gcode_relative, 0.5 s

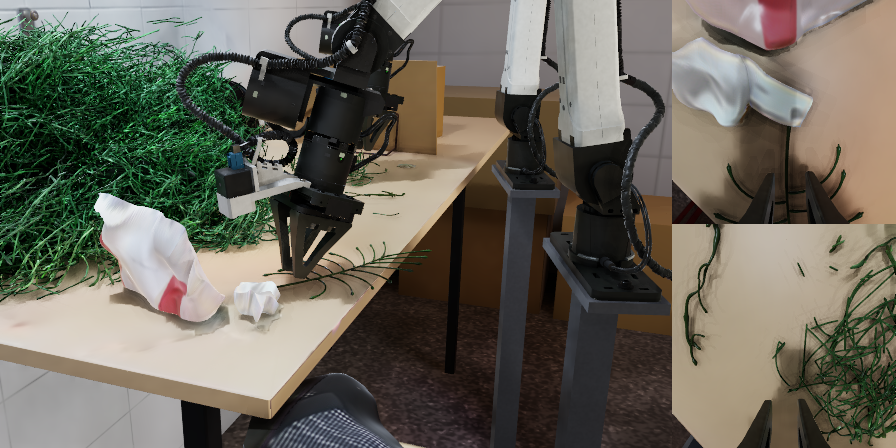R 285 -192 127, 13 13 -98, 73 -68 1, 19. L 343 285 77, 27 17 -95, 57 -82 1, 22. Camera 247 984 337, 7 -95 -29, -100 -7 0

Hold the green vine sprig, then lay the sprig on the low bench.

T1 G91 G1 X-0.3 Y0.5 Z-15.9 A0.2 B0.1 C2.5 S18.7
T2 G91 G1 X-0.5 Y-1.1 Z-1.8 A0.0 B0.0 C0.0 S21.3
